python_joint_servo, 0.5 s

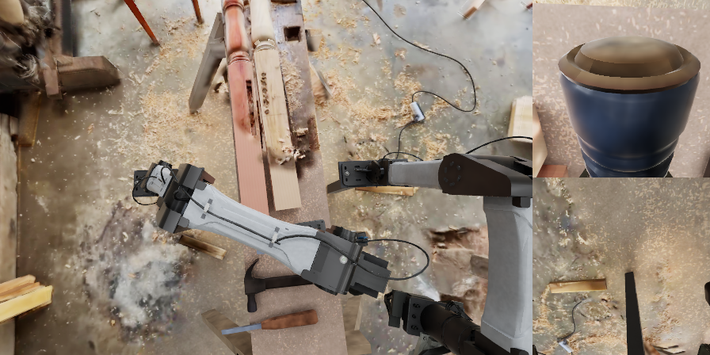R joints 174 100 94 -84 0 7, -314 -279 679, 0 0 -100, 23 97 0, 91. L joints -115 126 124 -89 0 -31, -177 -67 653, 1 1 -100, -99 -10 -1, 33. Camera -109 23 1257, 15 -1 -99, -4 -100 0
right.servo_j([3.044, 1.742, 1.641, -1.465, -0.002, 0.129])
right.gripper.move(0.091)
left.servo_j([-2.013, 2.195, 2.162, -1.554, -0.002, -0.541])
left.gripper.move(0.033)

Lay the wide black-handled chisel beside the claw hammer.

right.servo_j([3.049, 1.729, 1.648, -1.460, 0.002, 0.123])
right.gripper.move(0.092)
left.servo_j([-2.016, 2.234, 2.082, -1.430, -0.002, -0.518])
left.gripper.move(0.000)
